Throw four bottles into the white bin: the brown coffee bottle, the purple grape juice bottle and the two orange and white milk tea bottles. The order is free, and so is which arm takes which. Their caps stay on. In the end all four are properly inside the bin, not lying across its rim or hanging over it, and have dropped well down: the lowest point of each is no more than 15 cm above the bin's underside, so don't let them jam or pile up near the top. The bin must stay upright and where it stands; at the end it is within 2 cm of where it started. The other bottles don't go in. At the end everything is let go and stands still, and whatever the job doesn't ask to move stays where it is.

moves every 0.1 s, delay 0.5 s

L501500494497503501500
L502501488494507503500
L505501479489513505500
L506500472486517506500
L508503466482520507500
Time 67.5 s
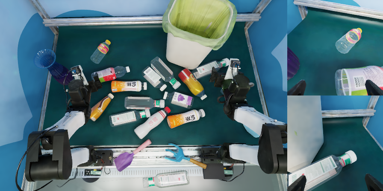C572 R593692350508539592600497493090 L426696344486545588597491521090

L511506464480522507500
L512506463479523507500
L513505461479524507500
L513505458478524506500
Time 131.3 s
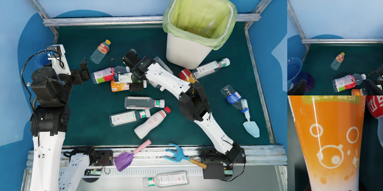C572 R479720338469595496496502600048 L432639334495535594600501505089

R518419513509506512500
R526419513509507512500
R529413513510507514500
R520431508508504511500
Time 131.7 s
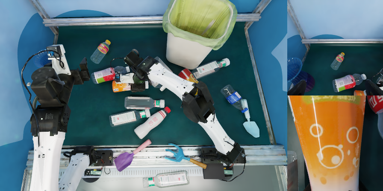C572 R481713336467594498498502600048 L432639334495535594600501505089

R520431506508504512500
R523432505507504512500
R530423506509505514500
R524433504508504512500
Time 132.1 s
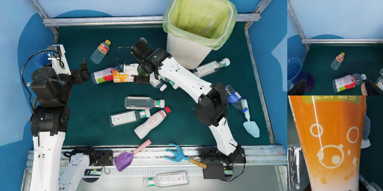C572 R486694340459591508504493600048 L432639334495535594600501505089

R525429503509504513500
R526429502509504513500
R531423504510504515500
R524432502510503513500
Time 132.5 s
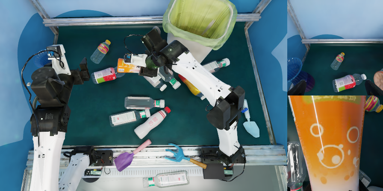C572 R493678344452586516510487599048 L432639334495535594600501505089

R527424504512504515500
R528421502513504516500
R535416505514504517500
R527429502512503514500
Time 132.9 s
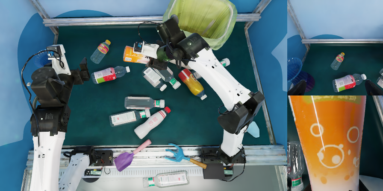C572 R501663347447581524517482597048 L432639334495535594600501505089

R530427503514503515500
R533432507514503515500
R541429514515503517500
R533438511514503515500
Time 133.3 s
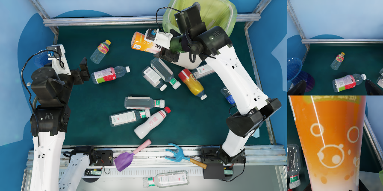C572 R510648350441574533524477594048 L432639334495535594600501505089

R528448512513501513500
R521460513512499512500
R523462519513498513500
R520466519512499511500
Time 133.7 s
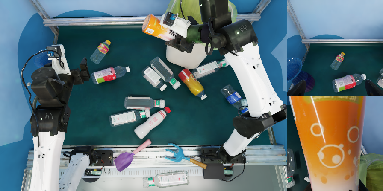C572 R521634355436564542533473591048 L432639334495535594600501505089

R520475523511499510500
R517483526510498509500
R521488531510498510500
R517488525510498508500
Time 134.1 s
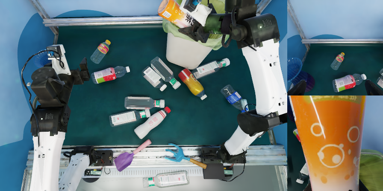C572 R531625361433555549540472587048 L432639334495535594600501505089

R518492525509498508500
R515495523509497508500
R515497524508497508500
R515499523507498507500
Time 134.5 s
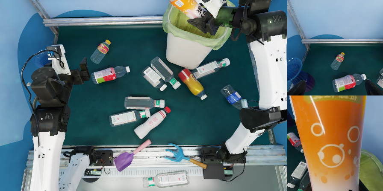C572 R539624369430548553545472585048 L432639334495535594600501505089

R511495516507498506500
R508492511507497505500
R506490508507497505500
R506490509507498504500
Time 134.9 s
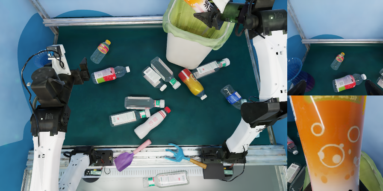C572 R546626378428543555547472584048 L432639334495535594600501505089

R507491509506498504500
R506492508506498503500
R506493507505499503500
R506490506506499503500
